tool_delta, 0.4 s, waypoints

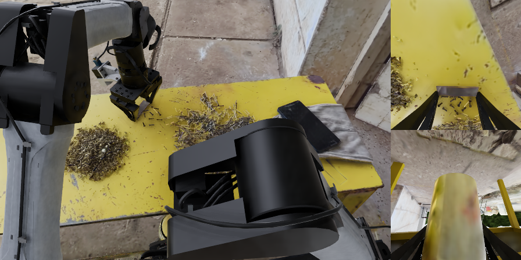R -35 655 223, -24 71 67, -94 1 -34, 83. L -132 542 495, 0 100 0, 50 0 87, 66. Camera 556, 0 79 62, 100 0 0

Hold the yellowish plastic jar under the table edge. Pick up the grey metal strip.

R500500500500500500486 L478499497501496503488
